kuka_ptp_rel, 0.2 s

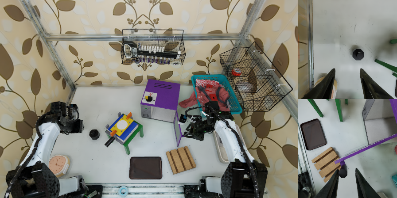R joints -4 77 62 -66 -31 -70, 256 -235 154, 18 51 -84, 94 -35 -2, 35. L joints 14 75 60 -54 6 11, 294 361 147, 39 0 -92, 2 -100 1, 55. Camera -123 -40 907, 63 1 -78, 0 -100 -1

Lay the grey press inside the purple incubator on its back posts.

R: PTP_REL {A1 -0.33, A2 -0.64, A3 0.69, A4 -1.53, A5 -0.03, A6 0.87}
R: GRIP(35.5)
L: GRIP(55.8)
